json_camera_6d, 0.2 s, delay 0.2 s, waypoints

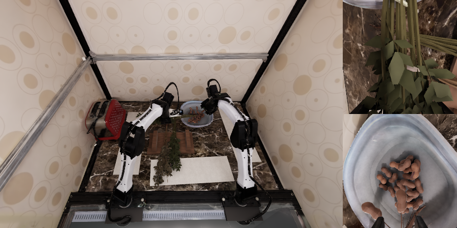R 239 -31 1016, -14 22 96, 59 80 -10, 34. L -35 24 975, 8 28 96, 10 95 -29, 71. Camera 896, 0 -64 -77
{"right": {"position": [0.239, -0.031, 1.016], "rotation": [0.795, -0.555, 0.243, 0.590, 0.801, -0.102], "gripper": 0.034}, "left": {"position": [-0.035, 0.024, 0.975], "rotation": [0.992, -0.121, -0.046, 0.103, 0.953, -0.285], "gripper": 0.071}}

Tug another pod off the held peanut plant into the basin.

{"right": {"position": [0.235, -0.022, 1.046], "rotation": [0.798, -0.545, 0.258, 0.584, 0.804, -0.108], "gripper": 0.035}, "left": {"position": [-0.035, 0.026, 0.977], "rotation": [0.992, -0.123, -0.041, 0.106, 0.952, -0.287], "gripper": 0.031}}
